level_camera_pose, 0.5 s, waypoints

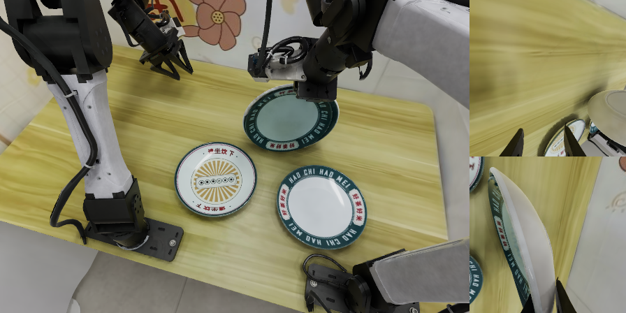R 129 368 374, -8 90 44, 7 -43 90, 15. L -135 454 517, 55 83 -10, 82 -56 -11, 39. Camera 551, 0 86 51, 100 0 0
R532592344492590544507457590015 L466613379555583490582444489039

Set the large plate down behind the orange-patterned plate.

R531586346490589545589488544000 L466614379556583490582444488040
